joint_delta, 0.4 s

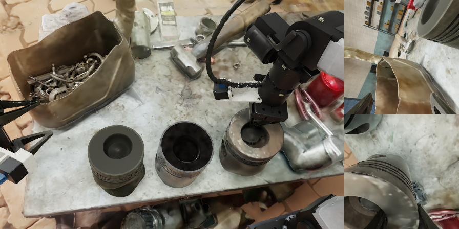R joints 13 91 76 -78 1 -53, 258 -258 152, -4 -4 -100, 91 -41 -2, 40. L joints 7 94 32 37 74 93, 333 196 156, 37 -92 -12, -38 -3 -93, 79. Camera 62 63 634, 43 -24 -87, -26 -96 14

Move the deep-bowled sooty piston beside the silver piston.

R508474521457466487460 L500500500500500500501
